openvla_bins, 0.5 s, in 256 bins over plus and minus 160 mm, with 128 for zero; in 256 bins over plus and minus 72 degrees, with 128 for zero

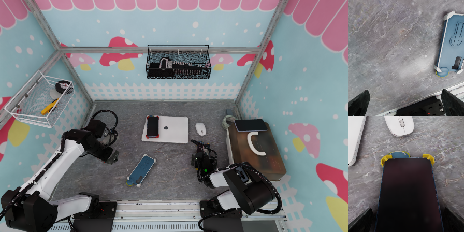R 175 248 932, 9 -19 98, 99 12 -7, 99. L -334 203 782, 7 51 86, 91 33 -26, 100. Camera 896, 1 -63 -78

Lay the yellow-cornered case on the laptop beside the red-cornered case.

128 128 128 128 128 128 192 128 128 128 128 128 128 254
